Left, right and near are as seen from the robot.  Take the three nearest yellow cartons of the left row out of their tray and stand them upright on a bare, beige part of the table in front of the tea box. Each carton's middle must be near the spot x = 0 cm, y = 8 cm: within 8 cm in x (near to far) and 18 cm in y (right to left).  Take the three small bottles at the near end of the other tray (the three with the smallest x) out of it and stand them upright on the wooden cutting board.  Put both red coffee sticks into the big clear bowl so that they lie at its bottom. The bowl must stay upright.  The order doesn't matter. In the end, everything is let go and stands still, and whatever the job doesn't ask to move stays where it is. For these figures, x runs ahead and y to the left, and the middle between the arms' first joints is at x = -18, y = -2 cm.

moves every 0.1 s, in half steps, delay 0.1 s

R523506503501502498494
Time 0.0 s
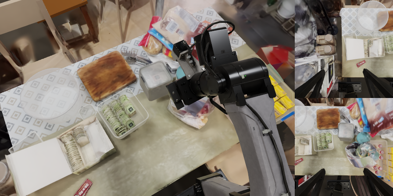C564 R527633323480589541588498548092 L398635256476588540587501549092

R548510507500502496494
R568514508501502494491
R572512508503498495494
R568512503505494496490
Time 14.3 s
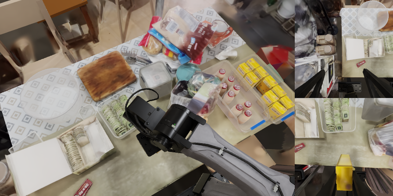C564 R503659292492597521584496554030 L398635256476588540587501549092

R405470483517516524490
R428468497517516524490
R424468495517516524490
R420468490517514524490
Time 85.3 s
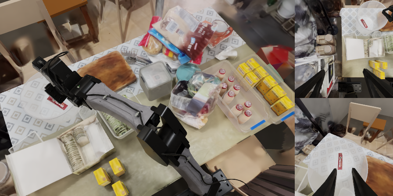C564 R420665345436563544557500582037 L398635256476588540587501549092

R568424499509504509500
R568424499509504509500
R574428495510504507500
R576436492508504506500
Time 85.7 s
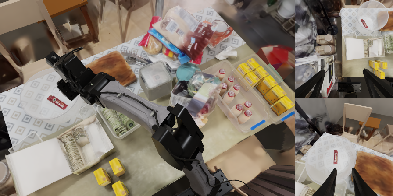C564 R433662346439563547561500579037 L398635256476588540587501549092

R585430496508504506500
R589428496508504506500
R593432494509504505500
R595436490507504504500
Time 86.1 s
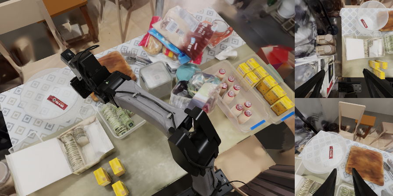C564 R446658348442564551565499576037 L398635256476588540587501549092

R595440486505502503500
R599446483504502502500
R578458479
R580464476501500498500
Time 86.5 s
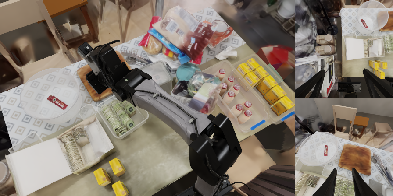C564 R459652350444561556570498572037 L398635256476588540587501549092

R584470471497498496500
R600474470496500494500
R584474471
R581472469497498496500
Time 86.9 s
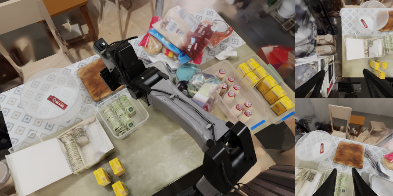C564 R469650351447562557572497569037 L398635256476588540587501549092

R583478466496498495500
R596480466494500495500
R582482468496500495500
R579480464497498496500
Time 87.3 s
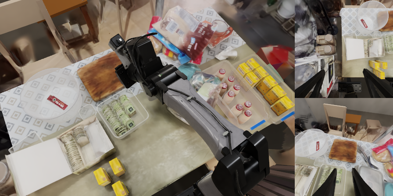C564 R482648352450563559575497566037 L398635256476588540587501549092

R580482462496496495500
R590484460494498495500
R571484462496498495500
R568486459496496495500
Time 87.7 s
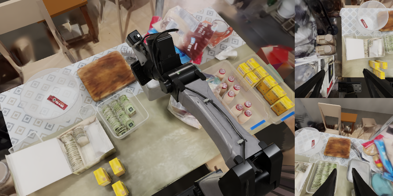C564 R496645353455564562578496562037 L398635256476588540587501549092

R573488459493496496500
R577490459493496496500
R588486460493500496500
R584484455495498497500
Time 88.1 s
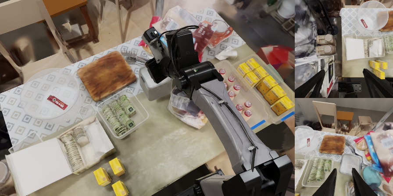C564 R508644354458566562581495559037 L398635256476588540587501549092

R570484455495496497500
R571484453495496497500
R571482453495496497500
R566478455496498498500
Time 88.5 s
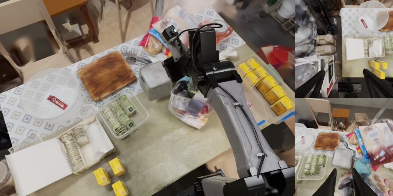C564 R522644353463569562583495555037 L398635256476588540587501549092

R567472453497500496500
R567466453499500497500
R562464453500500496500
R565468452500504496500
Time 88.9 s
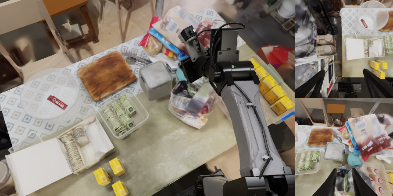C564 R534644353468571563586495550037 L398635256476588540587501549092

R564472450498504495500
R562472449497506496500
R565472448496508495500
R565474448496508495500
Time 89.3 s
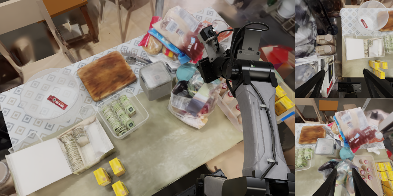C564 R547643351476573564590492543037 L398635256476588540587501549092

R563476447496510495500
R565482448494510495500
R563486447492512494500
R566486450492512494500
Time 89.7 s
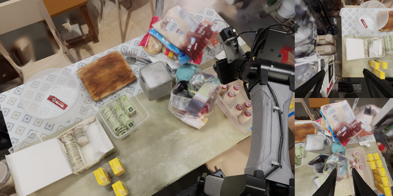C564 R563641348487576564594489532037 L398635256476588540587501549092

R567500449492512494500
R568512450490510493500
R561522450490508493500
R553540449490504493500
